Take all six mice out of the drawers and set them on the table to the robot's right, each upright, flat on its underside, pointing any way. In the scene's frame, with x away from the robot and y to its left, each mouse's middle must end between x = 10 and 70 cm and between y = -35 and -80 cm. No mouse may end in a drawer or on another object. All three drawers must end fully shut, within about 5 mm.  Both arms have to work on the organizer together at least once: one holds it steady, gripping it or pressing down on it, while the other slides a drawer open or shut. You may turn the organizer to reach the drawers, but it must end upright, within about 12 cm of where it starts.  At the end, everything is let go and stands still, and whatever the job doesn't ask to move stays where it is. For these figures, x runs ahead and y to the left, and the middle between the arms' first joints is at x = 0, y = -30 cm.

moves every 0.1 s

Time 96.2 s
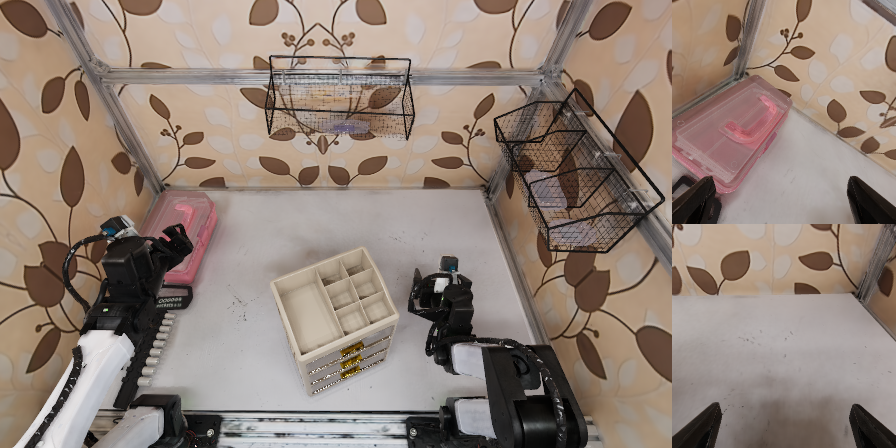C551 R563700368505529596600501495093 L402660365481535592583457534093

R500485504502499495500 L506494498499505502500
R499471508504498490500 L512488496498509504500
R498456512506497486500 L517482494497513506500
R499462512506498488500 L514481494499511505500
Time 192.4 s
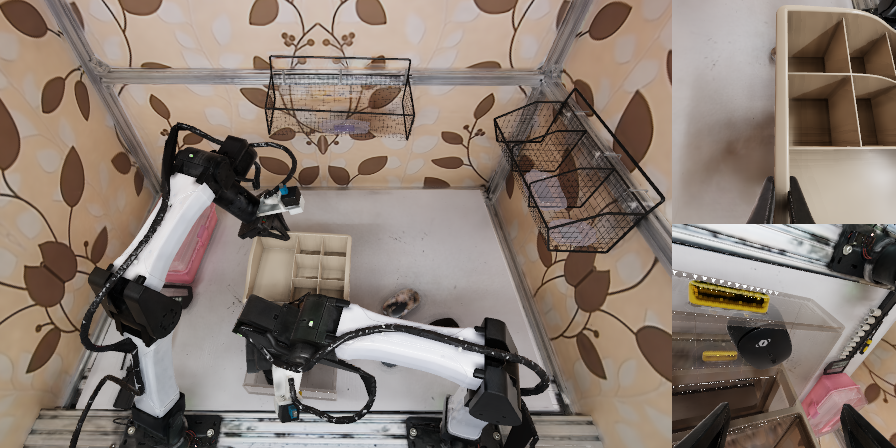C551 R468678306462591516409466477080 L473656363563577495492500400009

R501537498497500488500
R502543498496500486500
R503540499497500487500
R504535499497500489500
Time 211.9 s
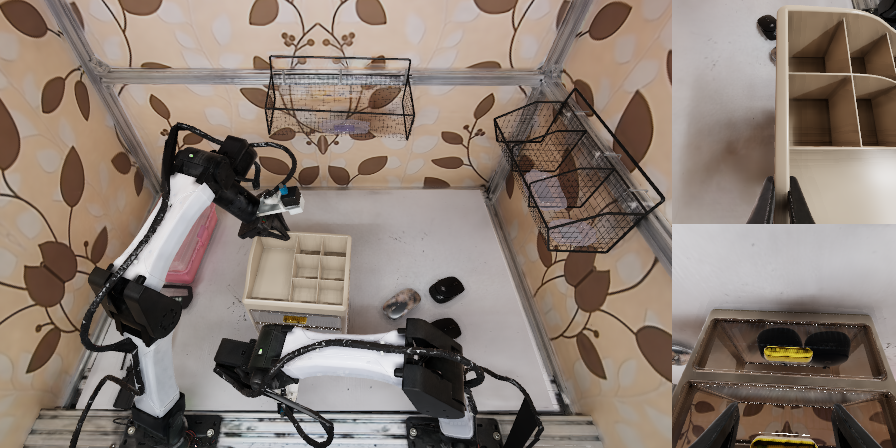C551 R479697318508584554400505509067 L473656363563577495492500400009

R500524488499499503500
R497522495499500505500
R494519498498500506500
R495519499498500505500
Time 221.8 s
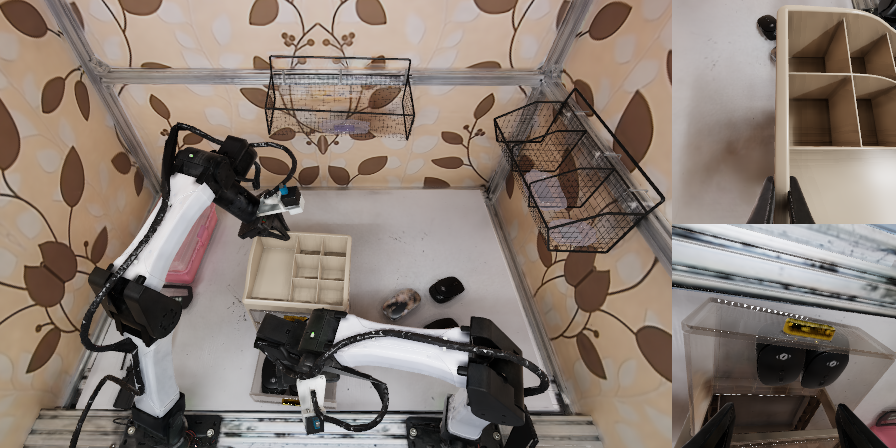C551 R482697302480598506403481483073 L473656363563577495492500400009

R499500498498499503500
R499500499498499503500
hold
hold
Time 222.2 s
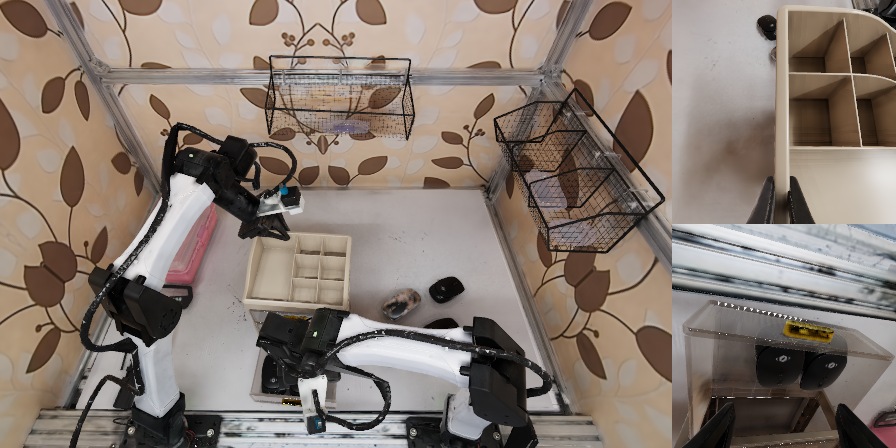C551 R482697302479598504404480482073 L473656363563577495492500400009

hold
hold
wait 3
R498512500499500496500
R496523500498500492500
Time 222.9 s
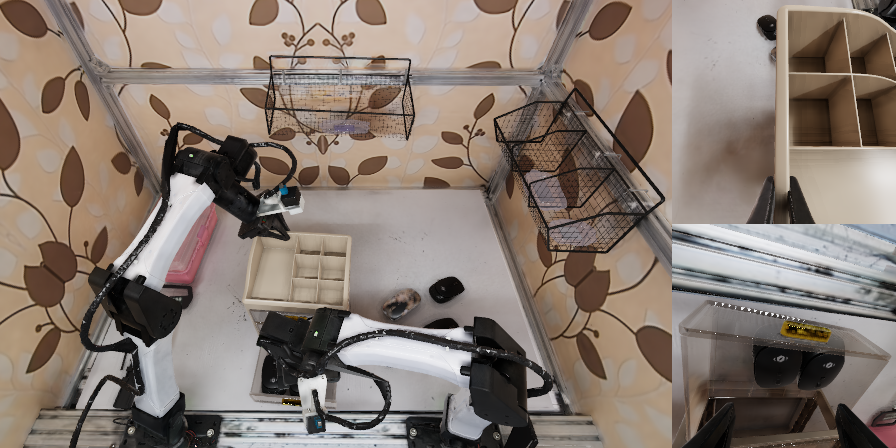C551 R482697302478597503404479482073 L473656363563577495492500400009

R495534500497500488500
R494540500497500486500
R493533500498500489500
R493525501499500492500
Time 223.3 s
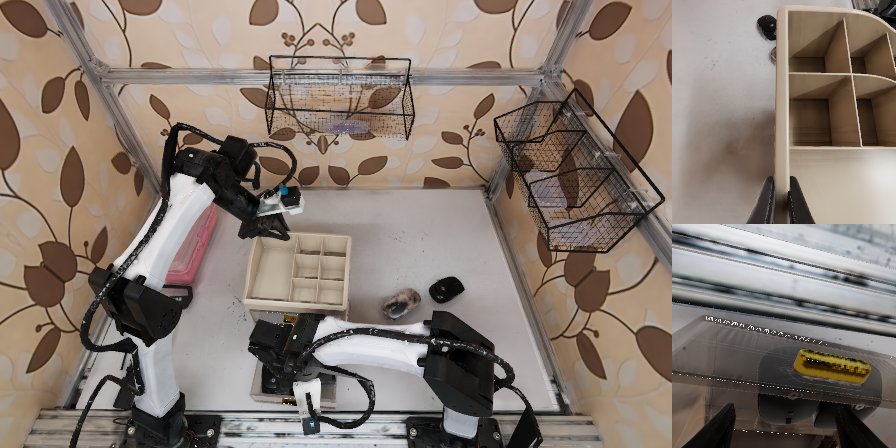C551 R481709302491600499402491482073 L473656363563577495492500400009

R493521501499500493500
R494522501499500493500
R495517500500500494500
R496511500500500496500
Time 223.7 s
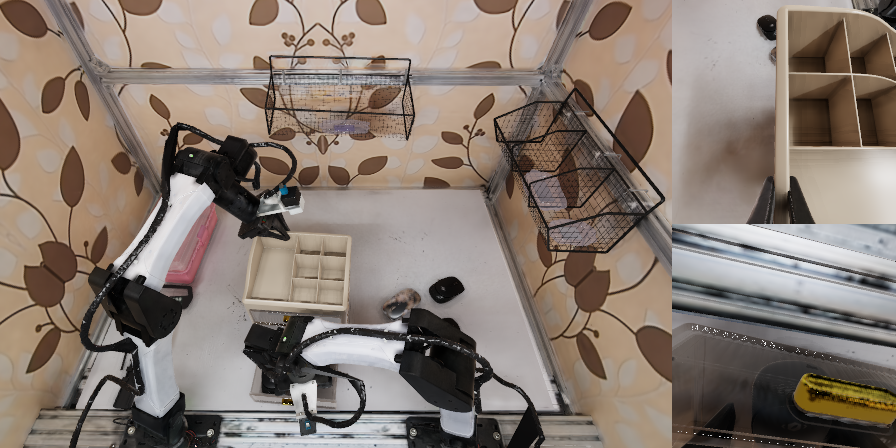C551 R481714302496600498402496482073 L473656363563577495492500400009

R498504500
R499503501
R502503502501501498500
R504503503500502498500
R508503505500503497496
R512503507500503497500
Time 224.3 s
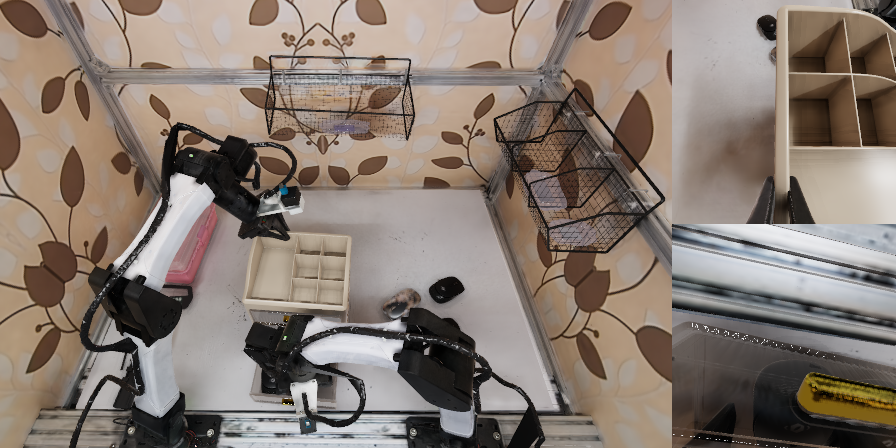C551 R482715303497600497401497484071 L473656363563577495492500400009

R510503505500503497500
R508501502500502497500
R501500499501500498505
R498499498501499499505
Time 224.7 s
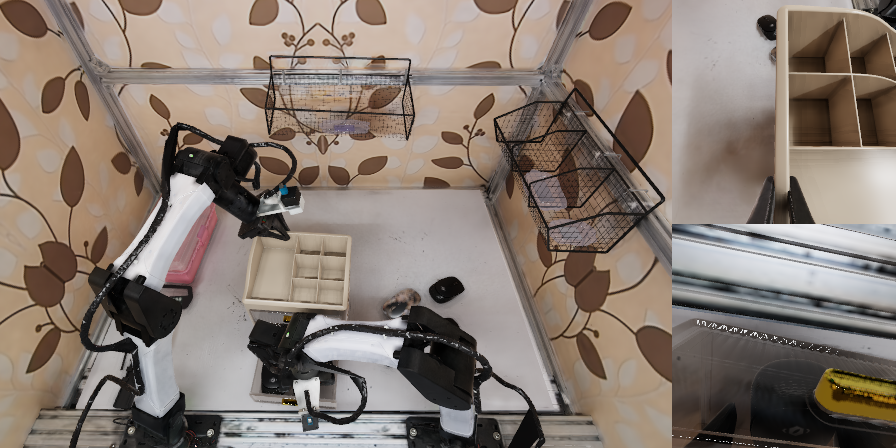C551 R483716304498600497401497485073 L473656363563577495492500400009

R498502499
R498505499501498499500
R498508499
R500511499501497499500
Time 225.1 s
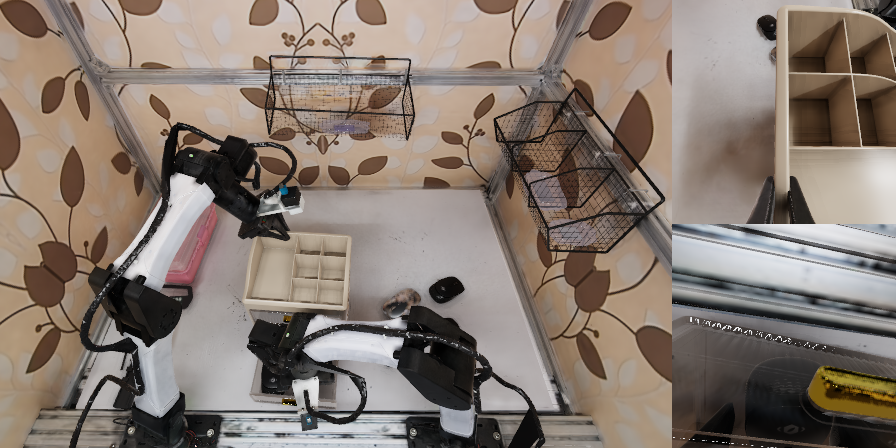C551 R482716304496600498401496485074 L473656363563577495492500400009

R502511499501497498500
R502509498500498497500
R501506499500498498494
R501506499500499497494
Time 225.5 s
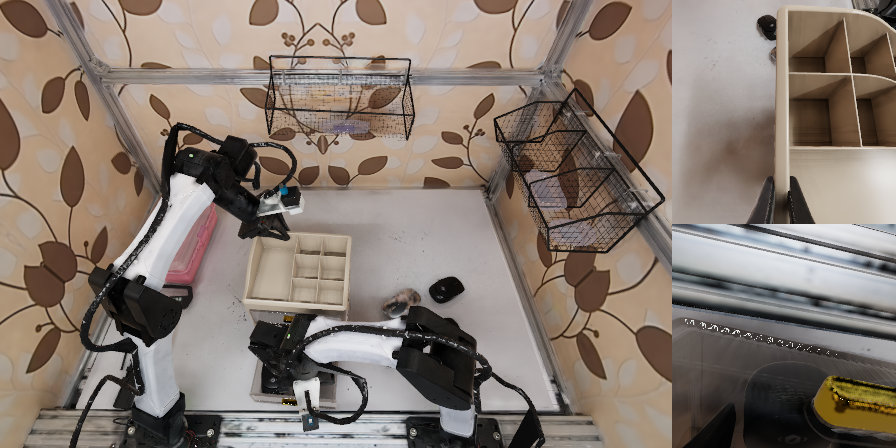C551 R482717304496600498401495484071 L473656363563577495492500400009

R501506498500499497488
R502506497500499497488
R502506499500499497488
R502505499500499497488
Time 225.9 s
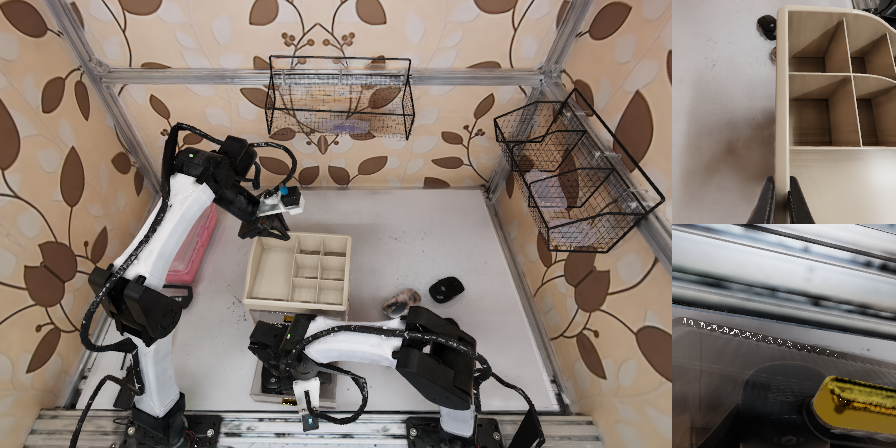C551 R482717304496600498401495483060 L473656363563577495492500400009

R502505499500499497494
R502505499500499497494
R502500496501499500494
R502494494501498502504
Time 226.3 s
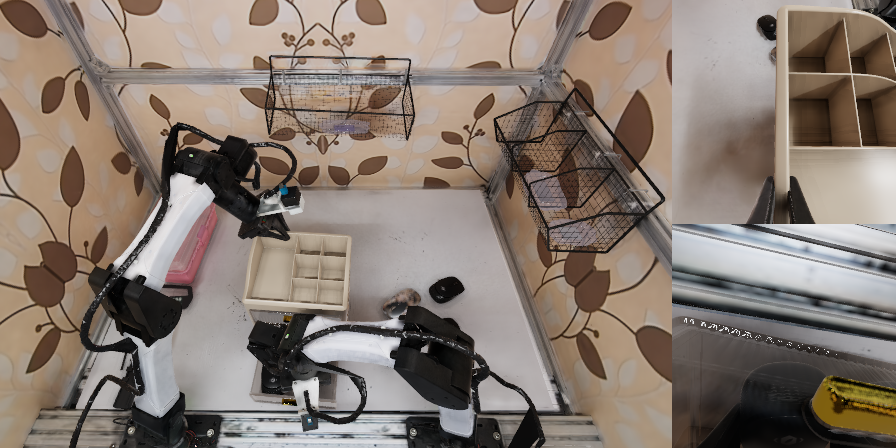C551 R482717304497600498402496483060 L473656363563577495492500400009

R502488492502497504500
R502481490502497506500
R502462492504498512500
R502443494504499518500
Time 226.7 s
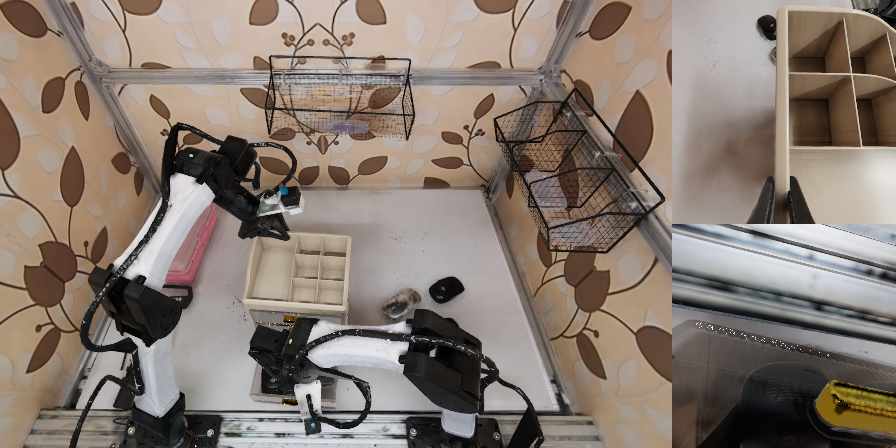C551 R483714303493600502402494481060 L473656363563577495492500400009

R499431492503499517500
R497429489500500512500
R498451490498500506500
R500470492498500503500
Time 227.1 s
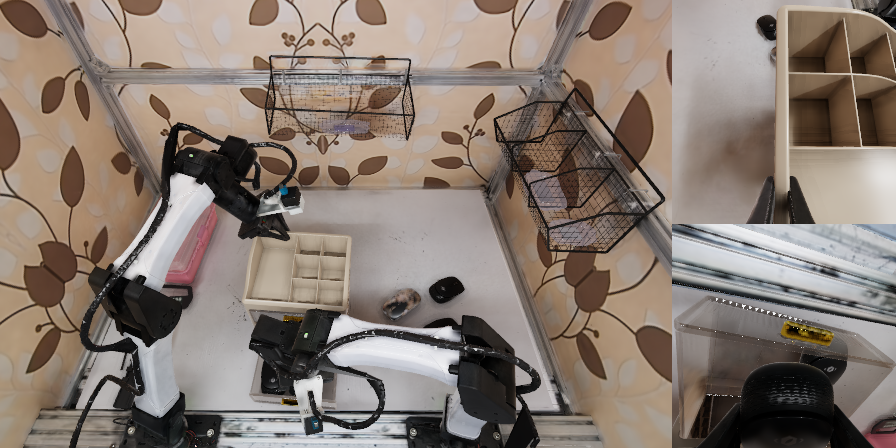C551 R480698302482598505404483478060 L473656363563577494492500400009

R505484495498502502500
R504487496498502503500
R500486497499502504500
R499486498499502505500
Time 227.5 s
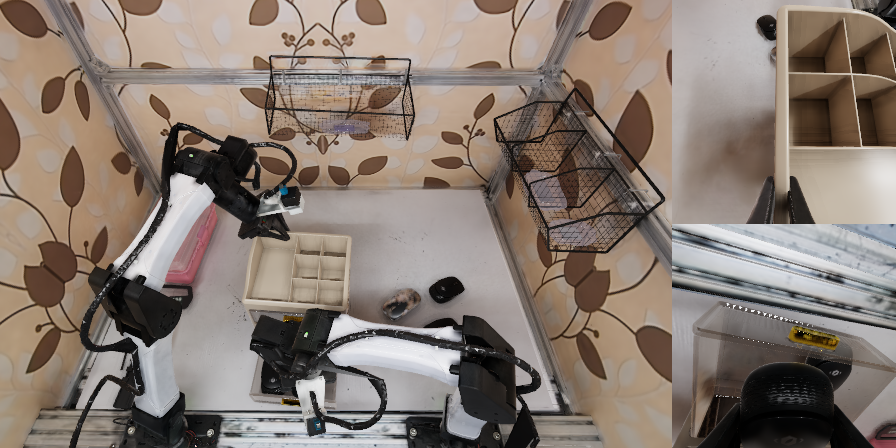C551 R482697301485599503403486478060 L473656363563577494492500400009

R499486499499502505500
R498488499500502505500
R498492500500501503500
R498497501
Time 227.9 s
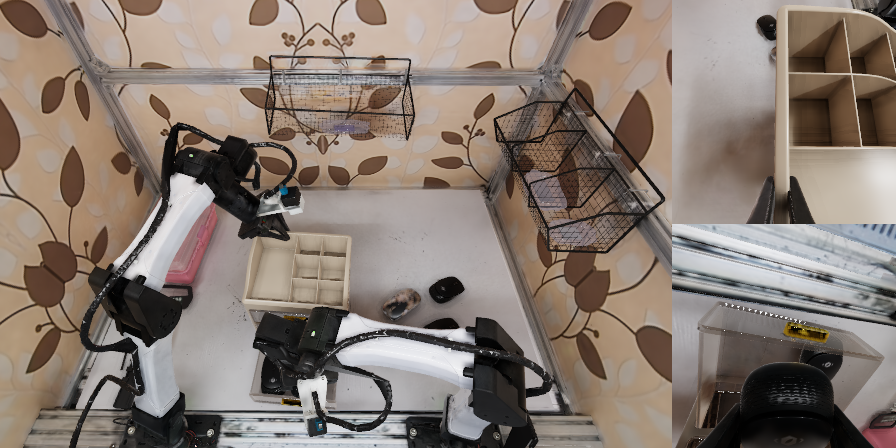C551 R482694300481598503404482480060 L473656363563577494492500400009

R498500501
R498501501
R499501501
R499501501
R499502501
R499502501
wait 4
R514500499500501500500
R529498497
R543496495500503500500
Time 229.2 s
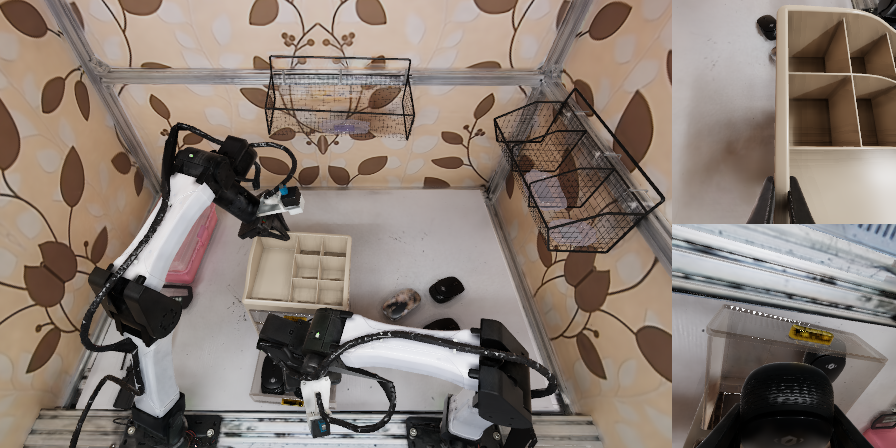C551 R484694300481598503404482480060 L473656363563577494492500400009

R538493496
R539494500500505500500
R543499502499506498500
R552503503499508496500
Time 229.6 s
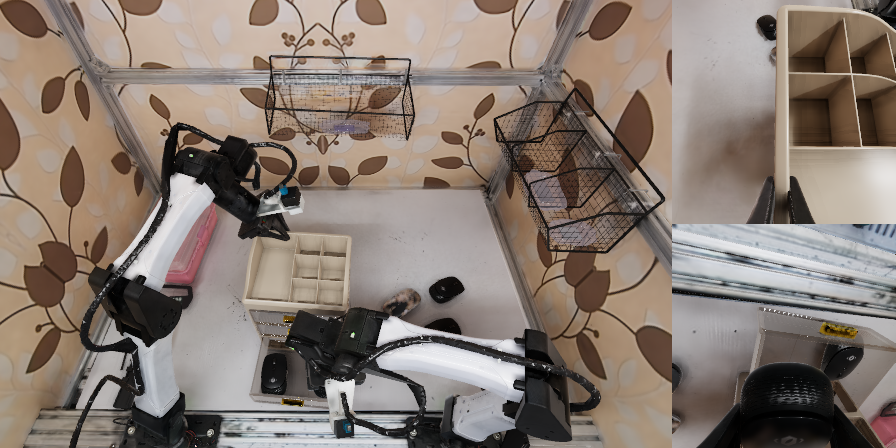C551 R496691300478598505403479485060 L473656363563577494492500400009

R543501501499506497500
R542501503499509497500
R543504507499512497500
R549506510498515497500
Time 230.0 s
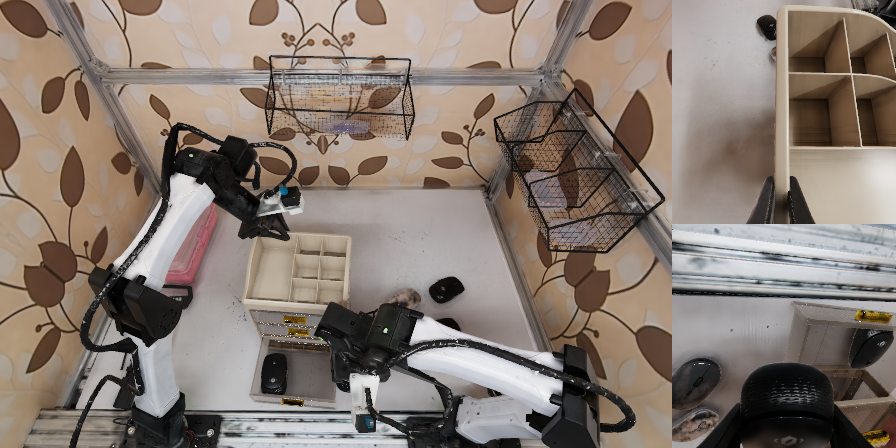C551 R508690303479598507402479495060 L473656363563577494492500400009

R551507513498518497500
R550507515498520497500
R537508509498515497500
R534509509498515497500
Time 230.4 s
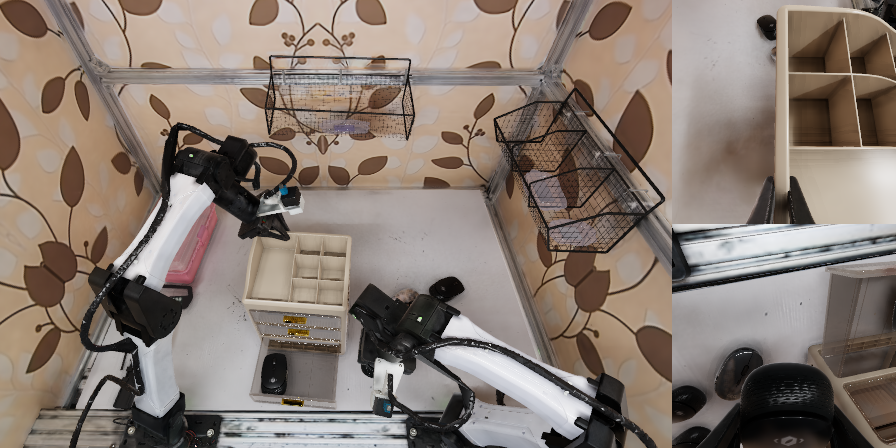C551 R521691309481598511403479516060 L473656363563577494492500400009

R534510511498517497500
R540510516498522497500
R540510516498523498500
R538510515498523498500
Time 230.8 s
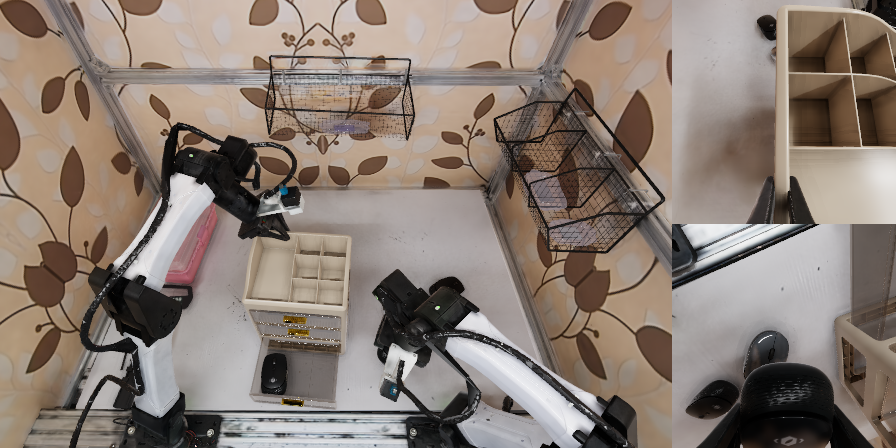C551 R531692316484598514410480539060 L473656363563577494492500400009

R536510515498523498500
R534510518498523498500
R532510522498523498500
R527512529498522498500
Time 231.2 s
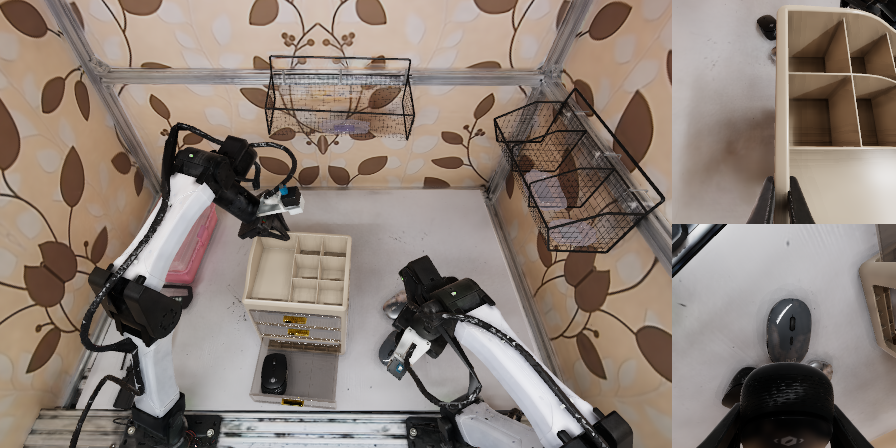C551 R542694323489598515423482561060 L473656363563577494492500400009

R522512535499520499500
R516508536500517499500
R509503542503512500500
R503501545503509500500
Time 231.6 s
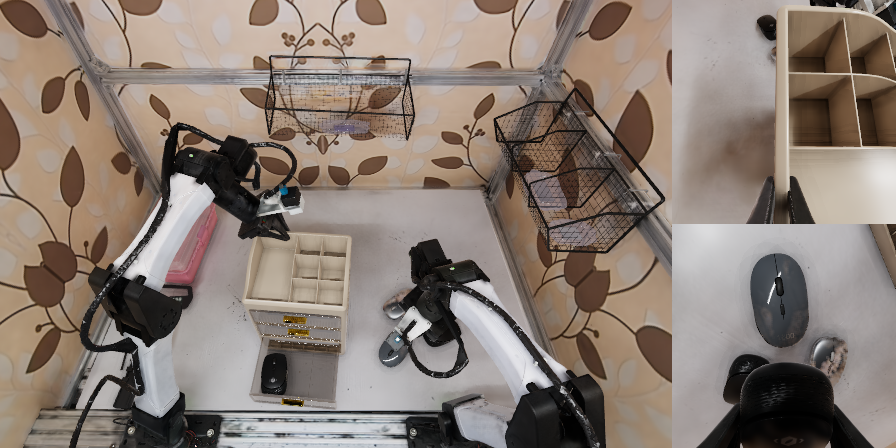C551 R546697334492599514434485574060 L473656363563577494492500400009

R501503548503508500500
R501503536503506499500
R498503535503504499500
R496502536502503499500
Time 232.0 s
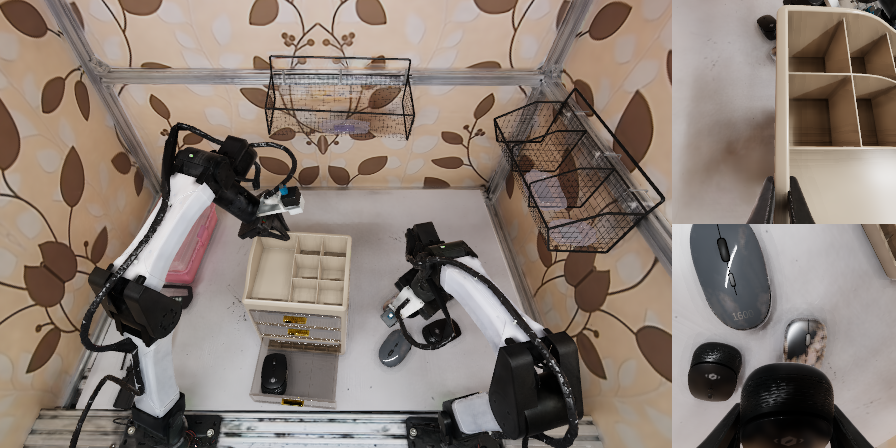C551 R545699346493599515438484577060 L473656363563577494492500400009

R494503544502503499500
R496503534502502499500
R496503533502502499500
R496502534
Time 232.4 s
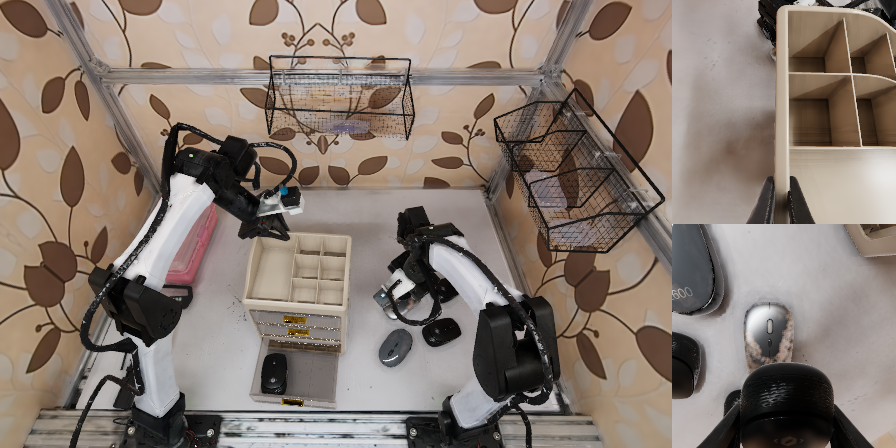C551 R542700357493598516438483577060 L473656363563577494492500400009

R494503542500503499500
R496504531500503498500
R497505529500503498500
R496505530
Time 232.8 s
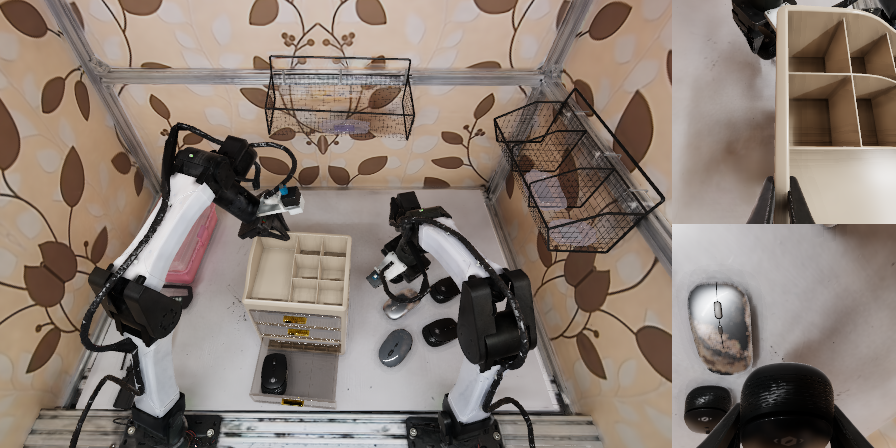C551 R539701370492598517439482578060 L473656363563577494492500400009

R494505539
R497506529499502498500
R498513523496502497500
R499519522494502497500
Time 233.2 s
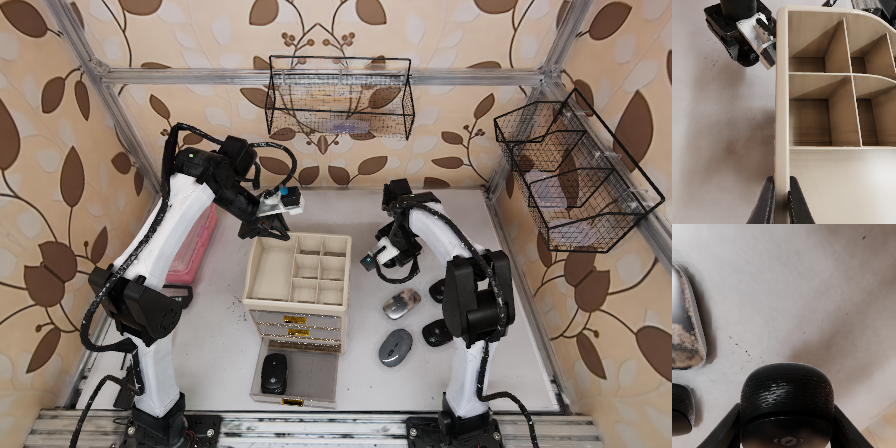C551 R536702382492598518440481578060 L473656363563577494492500400009

R498522524493502497500
R500530514491501496500
R503532500490501495500
R504531493490501495500
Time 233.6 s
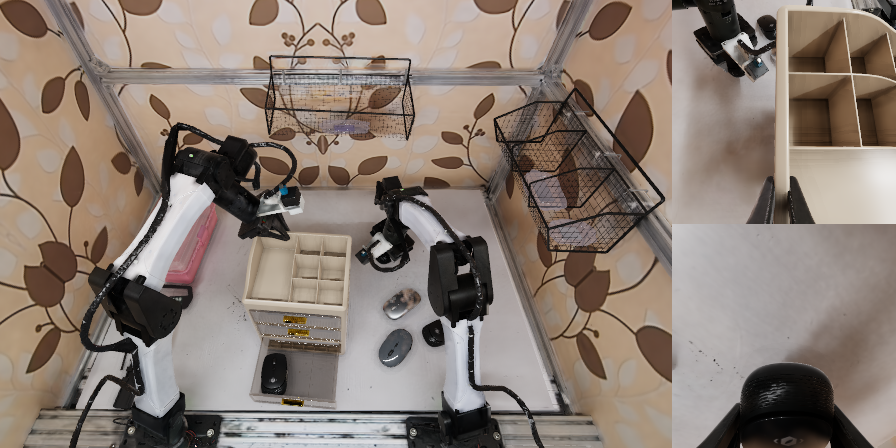C551 R535711389494599511440487579060 L473656363563577494492500400009

R505524493491501496500
R505520495493501496500
R505517496494501497500
R505516494494501497500
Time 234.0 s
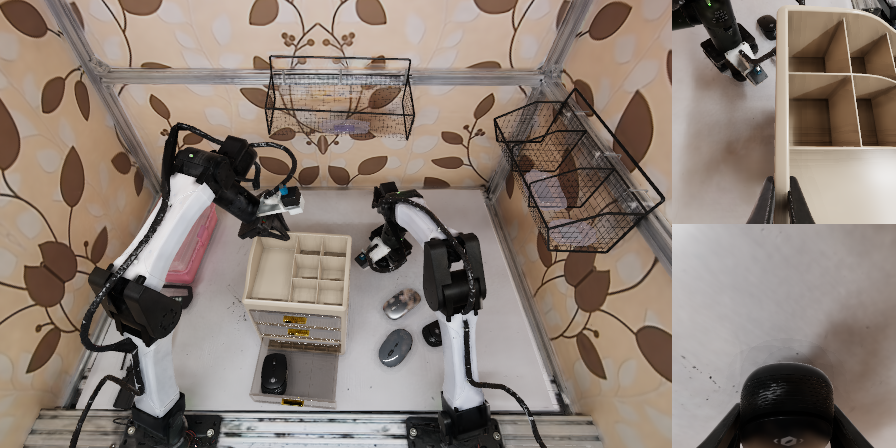C551 R535717389495600506440492580060 L473656363563577494492500400009

R505515494495501497500
R505512494495501497500
R504511494496501497500
R504512495495501497500
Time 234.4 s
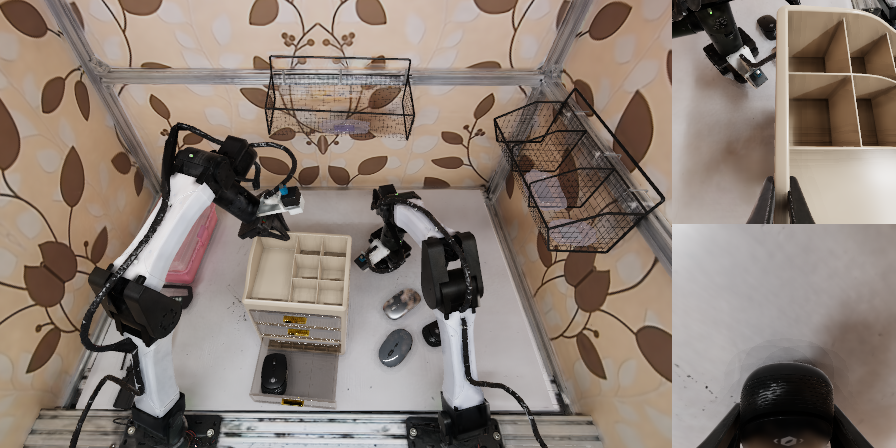C551 R535719389496600504440494580060 L473656363563577494492500400009

R504513495495500497500
R505514495495500497500
R505511493495500497500
R505507493496500497500
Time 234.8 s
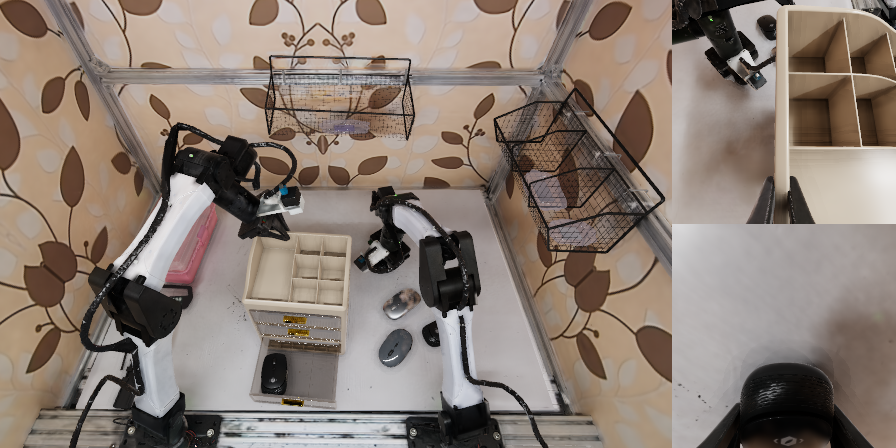C551 R535722389496600502440496580060 L473656363563577494492500400009

R505505494497500497522
R505506493497500497522
R505506493497500497515
R505506493497500497500
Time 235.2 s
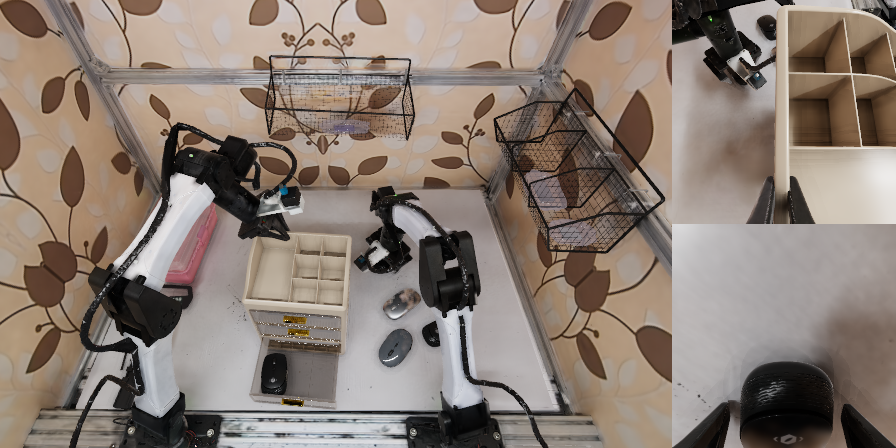C551 R535722389497600503440496580081 L473656363563577494492500400009

R505505493497500497500
R504505493496500498500
R503505493497500499500
R502505495
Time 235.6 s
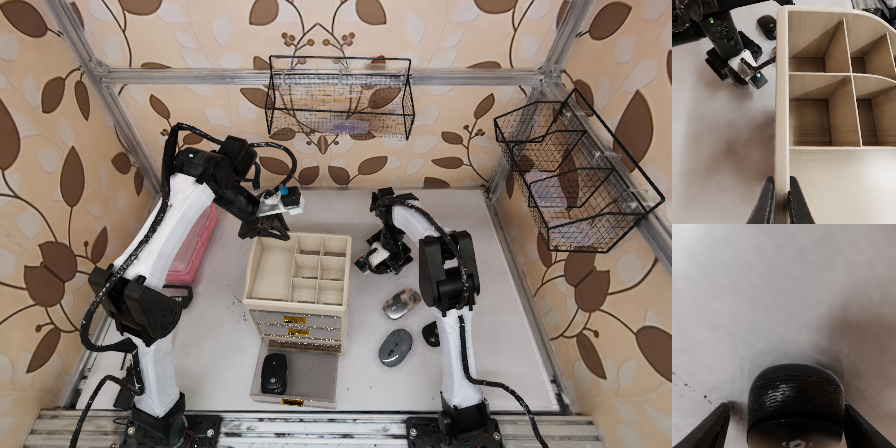C551 R536723388498600501440498580081 L473656363563577494492500400009

R501503497
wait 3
R500485500503500501500
R500470500506500502500
R500448498508501502500
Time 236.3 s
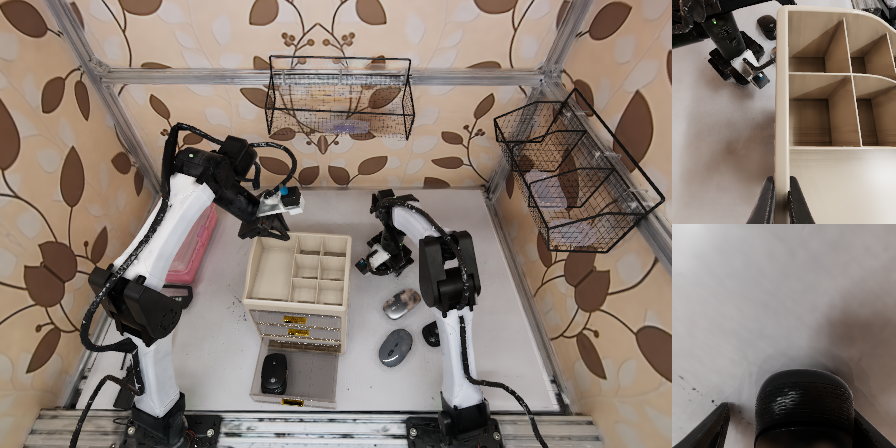C551 R536723387499600499440500580081 L473656363563577494492500400009

R499427498511501502500
R500431486512501502500
R501444474511500502500
R502464461509500502500
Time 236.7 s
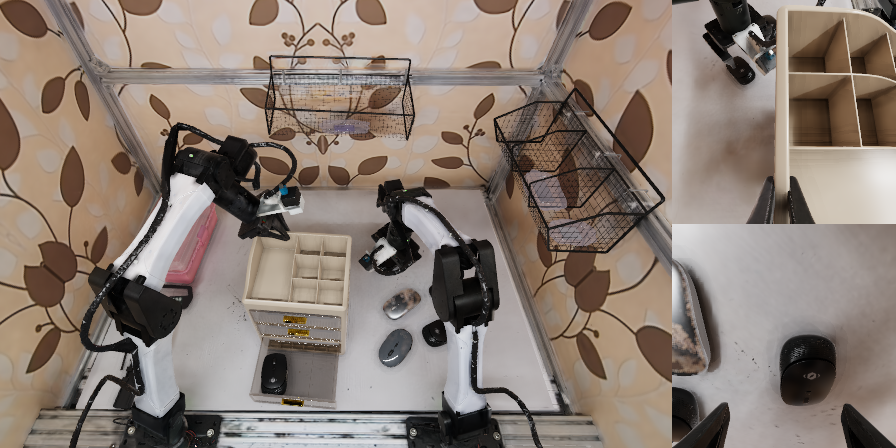C551 R538707379498600506440494580081 L473656363563577494492500400009

R499479475507500501500
R497484479508500502500
R497484480510499502500
R499484468510499502500
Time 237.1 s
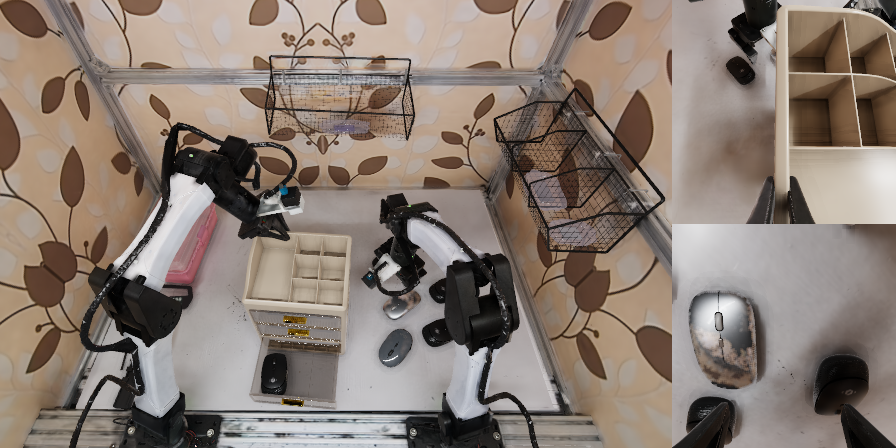C551 R539707367498600505439495579081 L473656363563577494492500400009

R497480481511499503500
R497480483512499503500
R498483481512499503500
R499486468510498503500
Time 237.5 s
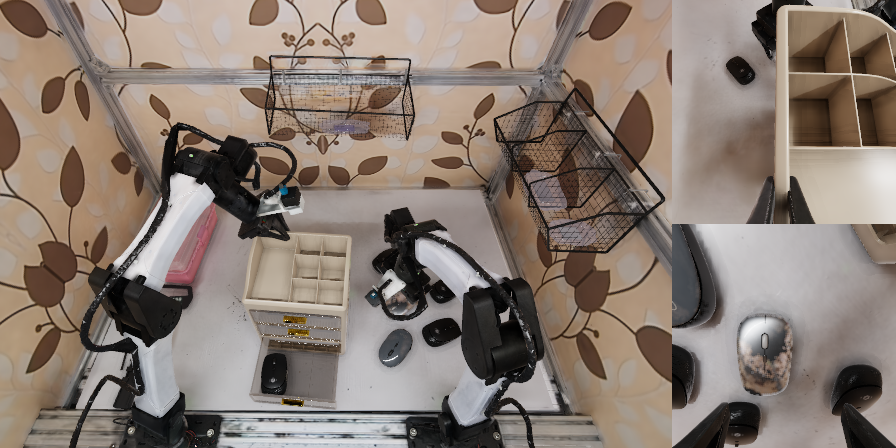C551 R540705356497600510438491578081 L473656363563577494492500400009

R497484479510499503500
R497484481511498503500
R497487478510498503500
R499489467509497503500
